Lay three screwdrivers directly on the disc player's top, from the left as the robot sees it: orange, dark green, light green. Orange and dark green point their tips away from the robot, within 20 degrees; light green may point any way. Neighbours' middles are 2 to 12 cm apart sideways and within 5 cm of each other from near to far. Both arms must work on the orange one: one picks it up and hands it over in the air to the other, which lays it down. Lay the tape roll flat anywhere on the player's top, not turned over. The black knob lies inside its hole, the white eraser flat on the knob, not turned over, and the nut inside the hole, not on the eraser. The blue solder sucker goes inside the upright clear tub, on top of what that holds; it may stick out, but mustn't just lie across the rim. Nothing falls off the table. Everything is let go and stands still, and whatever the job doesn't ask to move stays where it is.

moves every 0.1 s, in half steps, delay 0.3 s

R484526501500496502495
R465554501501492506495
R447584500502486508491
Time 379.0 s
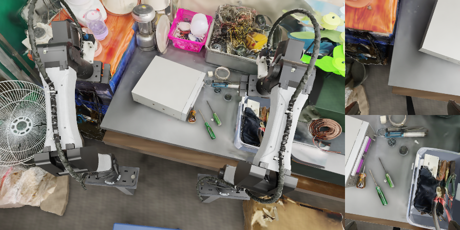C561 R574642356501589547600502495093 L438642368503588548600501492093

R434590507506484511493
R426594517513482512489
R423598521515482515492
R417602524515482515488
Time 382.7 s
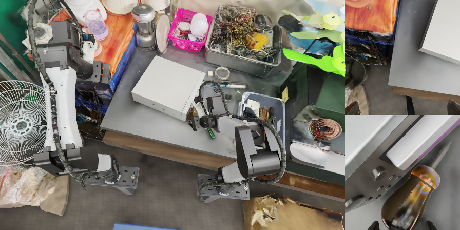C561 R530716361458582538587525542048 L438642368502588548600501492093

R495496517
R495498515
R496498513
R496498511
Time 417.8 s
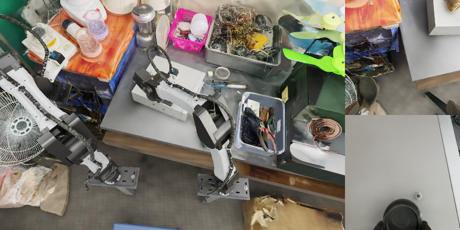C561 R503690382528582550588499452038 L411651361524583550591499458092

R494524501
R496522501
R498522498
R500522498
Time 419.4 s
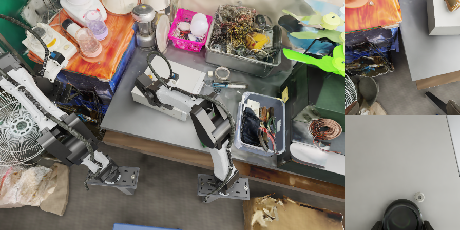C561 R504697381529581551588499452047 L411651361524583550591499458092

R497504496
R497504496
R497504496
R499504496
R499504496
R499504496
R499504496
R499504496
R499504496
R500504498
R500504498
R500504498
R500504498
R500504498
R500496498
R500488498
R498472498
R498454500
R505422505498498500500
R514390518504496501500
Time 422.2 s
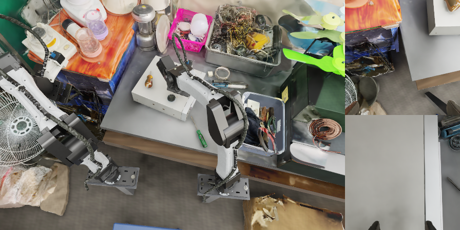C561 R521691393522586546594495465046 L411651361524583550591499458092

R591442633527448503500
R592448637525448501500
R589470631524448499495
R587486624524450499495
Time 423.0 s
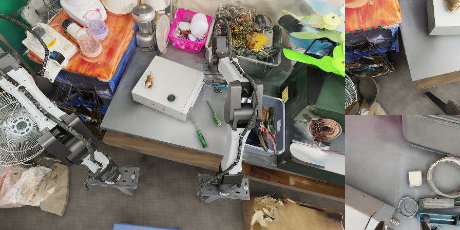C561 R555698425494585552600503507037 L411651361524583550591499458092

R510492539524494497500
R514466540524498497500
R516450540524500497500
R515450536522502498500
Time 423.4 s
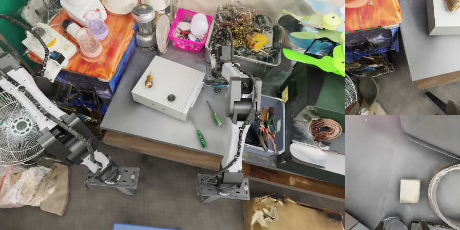C561 R556711427488585551599504516037 L411651361524583550591499458092

R516454531520502496500
R518456529518502497500
R515458526516502497500
R512462520512502498500
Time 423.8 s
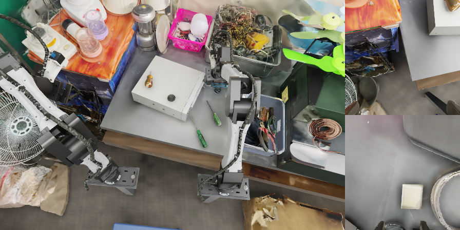C561 R556711428487583554598504518037 L411651361524583550591499458092

R511466516510502498500
R511470512508502498500
R508472509506502499500
R503478506
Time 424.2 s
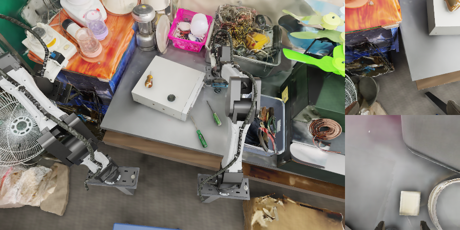C561 R556710430488581557598502518037 L411651361524583550591499458092

R500482502
R500486500
R500494498
hold
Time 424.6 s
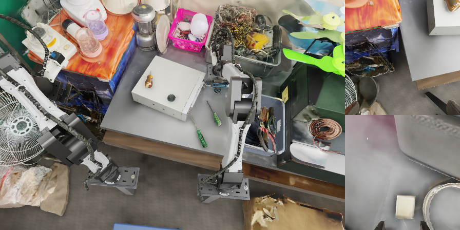C561 R557707432488580559598502518037 L411651361524583550591499458092

R499506496
R499506496
R499506496
R499506496
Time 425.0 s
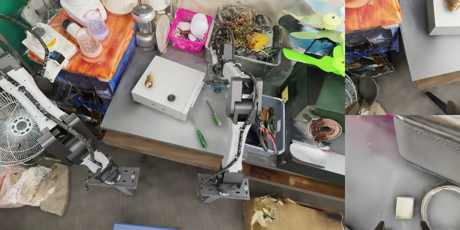C561 R558706432488579560598501518037 L411651361524583550591499458092

R500504498
R500504498
R500504498
hold
hold
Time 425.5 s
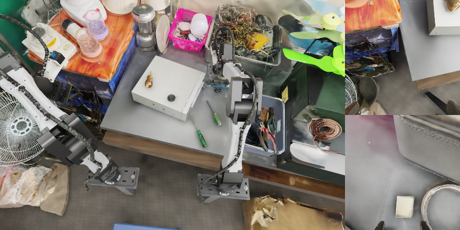C561 R557706432488580559598501518037 L411651361524583550591499458092

R500522510
R500542520
R500554522
R500572520
R500578510
R501568506
R501554506
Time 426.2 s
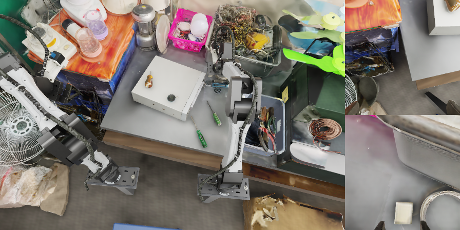C561 R558706434488578561598501518036 L411651361524583550591499458092

R499548504
R500550502
R500554498
R499558494494502499500
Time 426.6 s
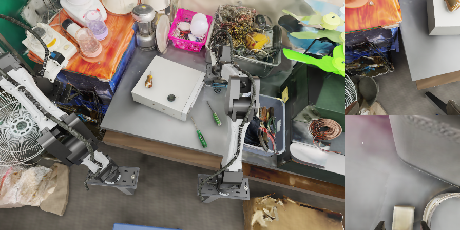C561 R558711435488579561598501518036 L411651361524583550591499458092

R501558494494502499500
R500556492494502499500
R500556490492500502500
R498558488492500502500
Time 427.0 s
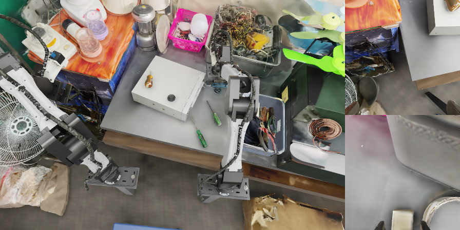C561 R558711436489578562598500518036 L411651361524583550591499458092

R498558488490500502500
R498558488490500500495
R498552488490500500495
R498532490494500501492
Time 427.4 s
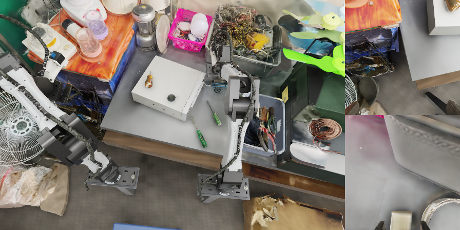C561 R558711437489577563599500517036 L411651361524583550591499458092

R500508498500500500492
R498498500500500500492
R498498498500500500492
R500500498500500500492
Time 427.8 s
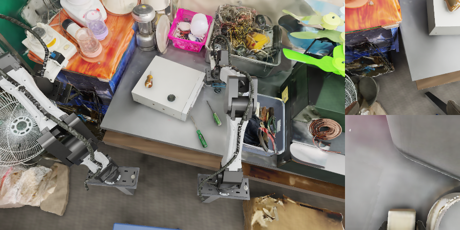C561 R558718435489579560599501517026 L411651361524583550591499458092

R500498498500500500495
R500500498500500500506
hold
hold
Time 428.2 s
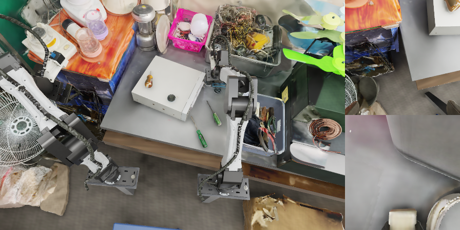C561 R558718435489579560599501517025 L411651361524583550591499458092

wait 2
R500492498
R500484498
R500466498
R500450498
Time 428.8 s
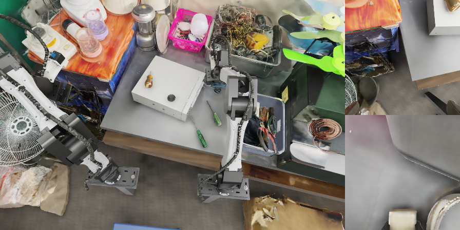C561 R558718435489579560599501517025 L411651361524583550591499458092

R502410498
R500372500
R492326500
R483294495510502500500
R459304467510508500500
R433332438506512501500
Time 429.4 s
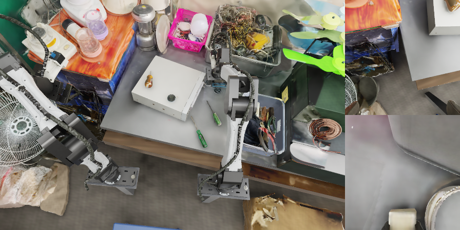C561 R558711434489582556599501517025 L411651361524583550591499458092

R405392409502514500500
R395440392500518500500
R400478387498522500500
R409482398504526501500
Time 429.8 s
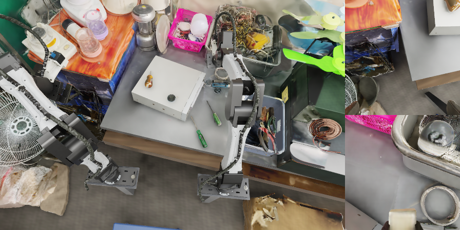C561 R549686428491579561599501514025 L411651361524583550591499458092

R413472409510530500500
R412462415516532501500
R411456420519532502500
R412462417517532503500
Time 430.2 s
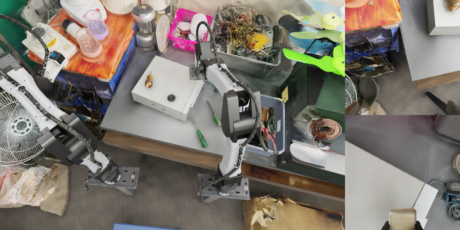C561 R533689409495584555600500509025 L411651361524583550591499458092

R418466416517534503500
R424472413513534502500
R445474425511532502500
R464474442511530502500
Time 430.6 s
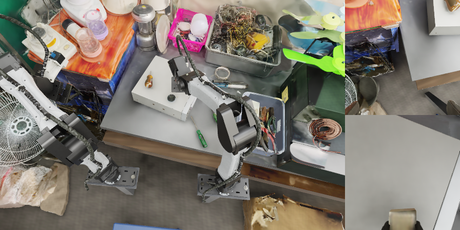C561 R512689391502582558600499499024 L411651361524583550591499458092

R492472471510524500500
R509470492508520500500
R515470505508514500500
R512470508508508500500
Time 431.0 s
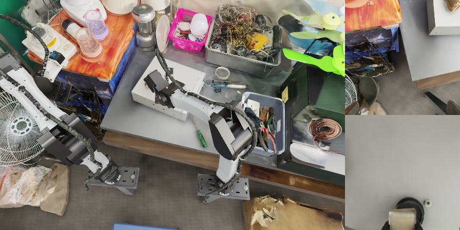C561 R501689380506581559600499492024 L411651361524583550591499458092

R508470509508506500500
R508470509508504498500
R505470507506504501500
R502472508506502501500
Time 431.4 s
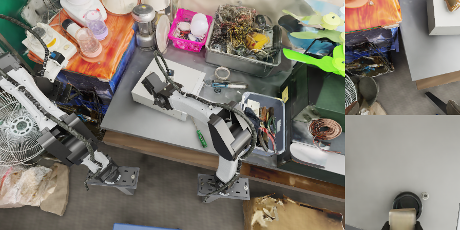C561 R502689379509580559599499486024 L411651361524583550591499458092

R501478506
R501486504
R500496500
hold
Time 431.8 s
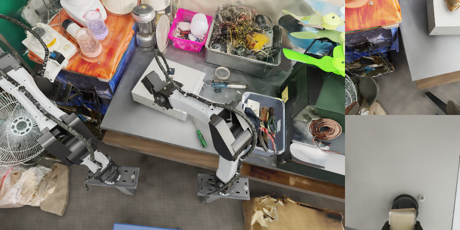C561 R503686380510579561599499485024 L411651361524583550591499458092

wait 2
R503518507
R507534517
R505544515
R502554510
R496556501495496497500
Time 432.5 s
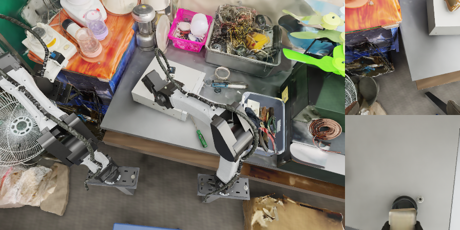C561 R503685381510578562599500484024 L411651361524583550591499458092

R494554499495496497500
R496550499493496497500
R497548496493496497500
R497546496493496497500
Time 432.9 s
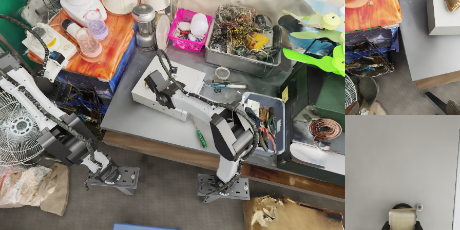C561 R504688383510577563599501483024 L411651361524583550591499458092

R497546494493496495500
R499544494493496495500
R499542494493496495500
R499542494493496495500
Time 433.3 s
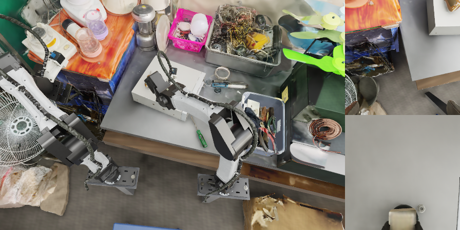C561 R504689383510577563599502483024 L411651361524583550591499458092

R499540494493496495500
R499540494493496495500
R499536494493496495500
R497522496496498499514
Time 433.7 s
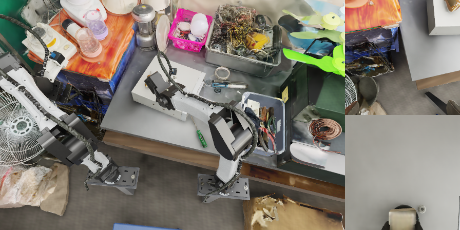C561 R504690383509577564599502483024 L411651361524583550591499458092

R496506499498498500514
R496504499498498502509
R497504496
hold
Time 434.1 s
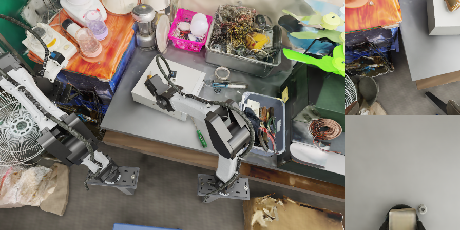C561 R504694382511578562599499484033 L411651361524583550591499458092

hold
hold
hold
hold
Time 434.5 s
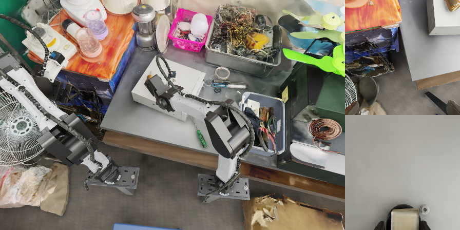C561 R504694382510578562599499485037 L411651361524583550591499458092

hold
R500492498
R500484498
R500466498
R500448498
R512416508
R522386518
R564404547510500500510
R601434566512498500510
R626472579513496495514
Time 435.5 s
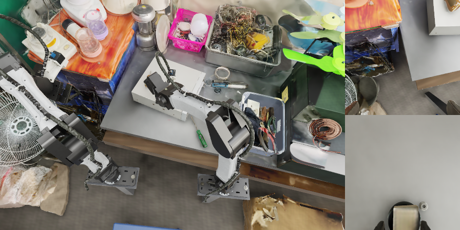C561 R504689383510580559599499485037 L411651361524583550591499458092

R625494588513492495509
R609498591516486497513
R601490598520484500508
R598488603522484500512
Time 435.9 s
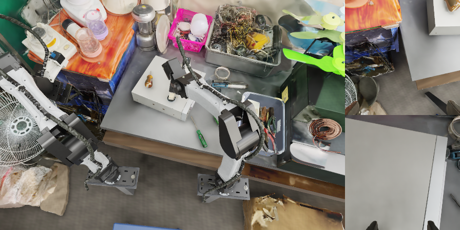C561 R521685392512579561598499482053 L411651361524583550591499458092

R598498605522484500508
R600506605518484499513
R600504607520484498509
R601496611522484498512
